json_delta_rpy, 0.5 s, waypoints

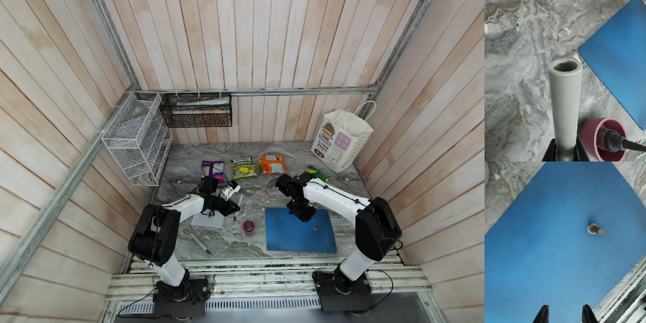R 235 -193 106, -3 -27 -96, -78 -59 19, 27. L 304 87 76, 12 -72 -68, -70 -55 46, 13. Camera -117 61 905, 64 -1 -76, -3 -100 -2

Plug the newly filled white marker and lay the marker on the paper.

{"right": {"position": {"x": -6.9, "y": -37.3, "z": -22.8}, "rotation": {"roll": -18.9, "pitch": -20.2, "yaw": 10.2}, "grip": 0.39}, "left": {"position": {"x": 24.1, "y": 68.4, "z": 8.1}, "rotation": {"roll": 17.8, "pitch": 5.8, "yaw": 15.1}, "grip": 0.00}}
